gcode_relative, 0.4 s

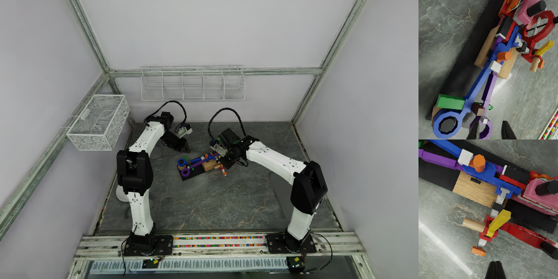R 346 -38 144, 33 18 -93, 73 -67 13, 0. L 403 159 154, 2 -56 -83, -55 -70 46, 22. Camera -114 58 871, 64 -2 -77, -2 -100 1

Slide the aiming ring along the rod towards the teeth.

T1 G91 G1 X-4.5 Y-0.6 Z-11.4 A-0.8 B1.1 C1.6 S0.0
T2 G91 G1 X-0.4 Y0.1 Z-0.2 A0.0 B0.0 C0.0 S20.7
